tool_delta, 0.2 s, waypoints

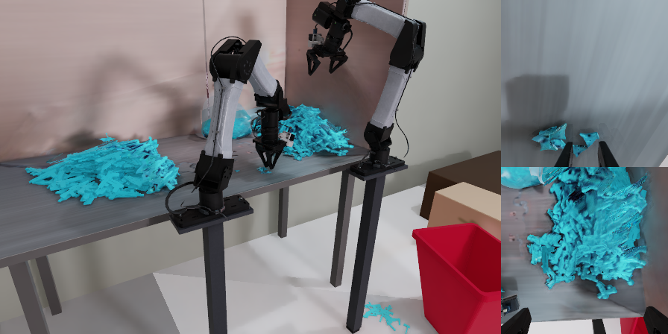R 260 193 1336, -21 90 39, 88 0 48, 95. L 65 477 1123, 1 100 3, 67 2 -74, 22. Camera 505, 0 40 92, 100 0 0

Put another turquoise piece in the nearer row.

R500500500 L499501504499499501501
